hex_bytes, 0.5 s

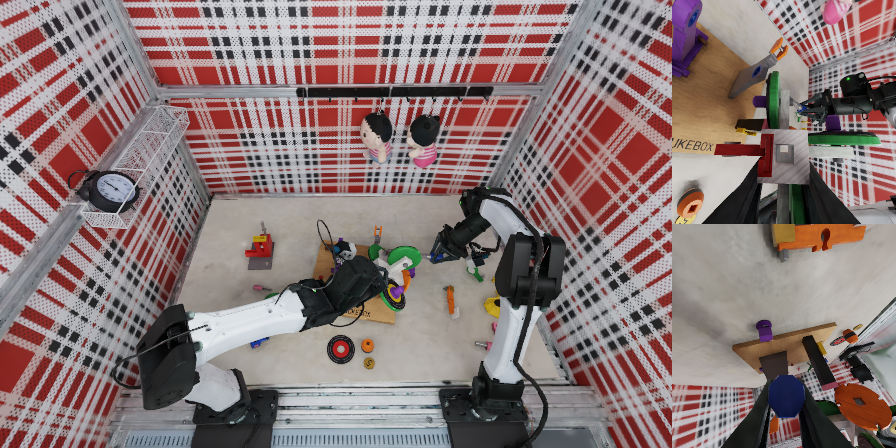R 295 750 496, -53 84 -13, -17 -26 -95, 26. L 104 655 379, 57 54 63, 64 -76 8, 40. Camera 880, 0 77 64, 100 0 0

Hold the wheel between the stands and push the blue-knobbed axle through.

800800800800800800FFFABE76A6D05FF7803E8FFF
